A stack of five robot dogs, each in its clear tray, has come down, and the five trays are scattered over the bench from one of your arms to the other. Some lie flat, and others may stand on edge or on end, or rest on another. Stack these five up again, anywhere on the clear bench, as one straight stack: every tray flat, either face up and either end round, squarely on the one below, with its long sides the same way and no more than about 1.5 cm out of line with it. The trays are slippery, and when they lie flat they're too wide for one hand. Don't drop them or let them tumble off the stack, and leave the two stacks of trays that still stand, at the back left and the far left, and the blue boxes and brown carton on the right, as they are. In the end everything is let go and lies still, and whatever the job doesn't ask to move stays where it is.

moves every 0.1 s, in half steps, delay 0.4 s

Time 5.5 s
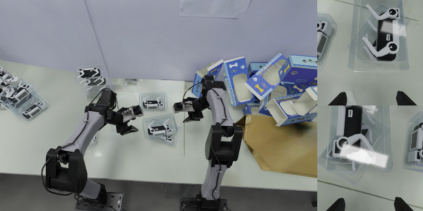C556 R524706370445583500479485597062 L472705358564575517524502403063

R497498488 L508500493498504496500
R499498488 L508500493498504496500
R499498490 L508500493498504496500
R499498492 L506500494
R500498494 L504500496
R500498494 L502502496
R500498494 L502502496
R500498496 L502502496
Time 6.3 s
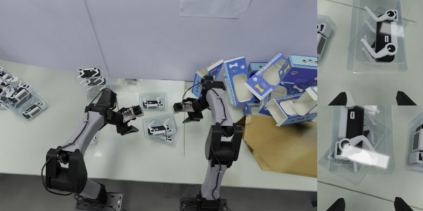C556 R523706369444583499478486597062 L472705358565574516522502403063

R500498496 L500502496
R500498496 L500502496
R502528498502502500500 L506532500500502500500
R504558500504502500500 L510560505504502498500
R504554502506502500500 L510556505
R495540512514504499500 L517550511504498498500
R487532517516506499500 L523540517504496498500
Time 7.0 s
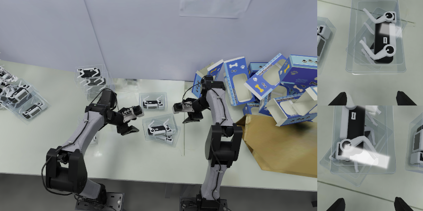C556 R523706369444583498478487597062 L473705357566574516522502402063

R464514500508504507500 L541520515505500492500
R446484495509500515500 L551502515505504486500
R442462496509498521500 L551478517509506483500
R441456494508496524500 L547466515511508481500
R441456486506494524500 L547468509509510481500
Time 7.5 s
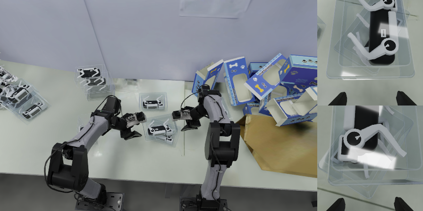C556 R522720364444583493479494598062 L476716356567573514519501402063

R441454480504494524500 L544470505507510482500
R441444482504494524500 L544458505509510481500
R441432482504494524500 L544446505509510481500
R441422488506494524500 L544438499509514481500
R442414496508496524500 L544430495509516481500
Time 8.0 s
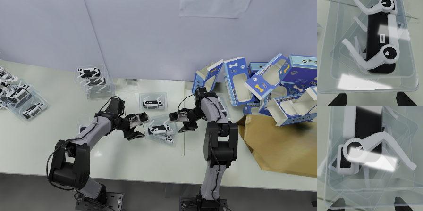C556 R519721364443582493480494598062 L479717357568572514519501402063

R444406502510508525500 L545426489507528480500
R448404505514518525500 L545426483505538480500
R454404501516530525500 L547432485503550480500
R460410499518538527500 L547444485497558478500
R464418494518542527500 L554454491493560478500
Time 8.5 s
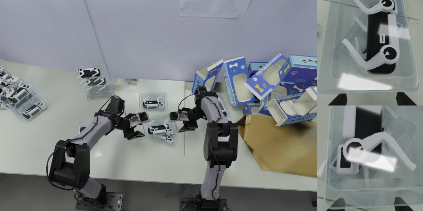C556 R519719364443582493481494598062 L479715357567573513518501402063

R466422494522544529500 L558456494490560477500
R462428504524530529500 L555456482490546475500
R458432509524522527500 L555456480490538473500
R459438511524514527500 L555456480490532475500
R459444511526514524500 L557458486490530475500
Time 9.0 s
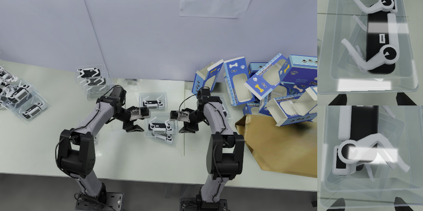C556 R521714360445584506502494600062 L480711361567575499496502400063

R461442513525510522500 L559460484488526475500
R461442513527506522500 L559460482488524475500
R461444513527504520500 L559460482488522477500
R461446511527502520500 L559462480488520477500
R461444511527502518500 L559462480486518477500
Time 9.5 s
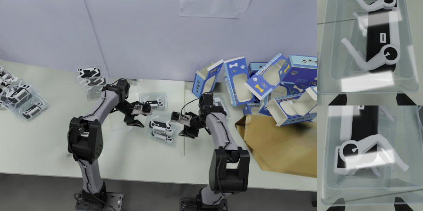C556 R522712356447583517522494597062 L482711366565574486476502403063

R459444515527498518500 L557462478486514477500
R459446517527494518500 L553464477486512477500
R457448519525490518500 L550464473487508479500
R457450519525488518500 L548464471487506479500
R457448519527488518500 L548464471487506479500
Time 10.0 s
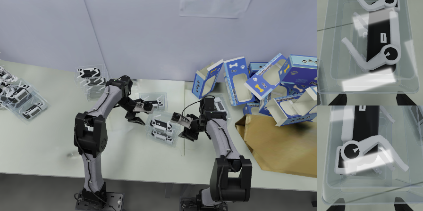C556 R522711355448582523531492595062 L484710369564574480468503405063

R457448519527488518500 L548464471487506479500
R457448519527488518500 L548464471487506479500
R457448519527488518500 L548464471485506479500
R457448519527488518500 L548464471485506479500
R455464519527488516500 L548482469486504477500
R455478517529486514500 L546498469488502475500
R455480517529486514500 L546504467488502475500
R455476523531486514500 L546498471490502475500
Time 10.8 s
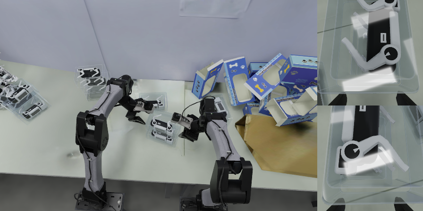C556 R522711355448582524531493595062 L484710369564574479466503406063

R456468531533486516500 L547484479494502474500
R456466531531486516500 L545480477494502476500
R456462529531486516500 L545476477492502476500
R454464529529486518500 L542480475493502478500
R454466529529486518500 L540482475491502481500
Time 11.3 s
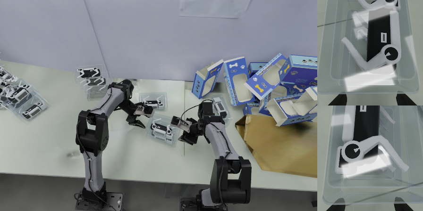C556 R522717352450584522531494595062 L484717367565573477466501406063

R452468527527486520500 L538484473491502483500
R452470527527486520500 L536486474489502485500
R452466527527486520500 L536484474489502485500
R452464527527486520500 L536482474489502485500
R452462527525486520500 L534482474489502485500
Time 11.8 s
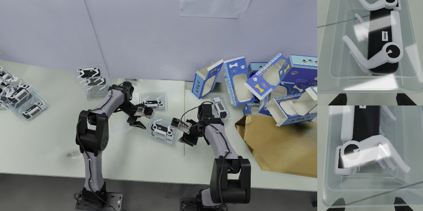C556 R523719352451584522532493595062 L485719367567571478466502406063

R452462527525486520500 L534480474489502485500
R452462527525484520500 L534480474489502487500
R452462527525486520500 L534478474489502487500
R452462527525486520500 L534478472489502487500
R452462527525486520500 L534478474489502487500
